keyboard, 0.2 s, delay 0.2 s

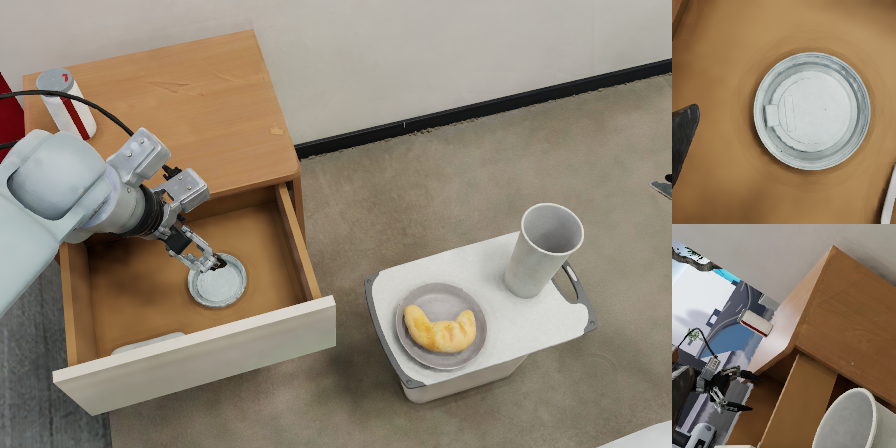R 423 667 496, -87 0 49, 28 82 50, 101. L -190 780 467, 31 91 29, 68 0 -74, 100. Camera 1134, 0 84 54, 100 0 0

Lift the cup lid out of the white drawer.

L> d2 f27 s2 i2 j1 x1
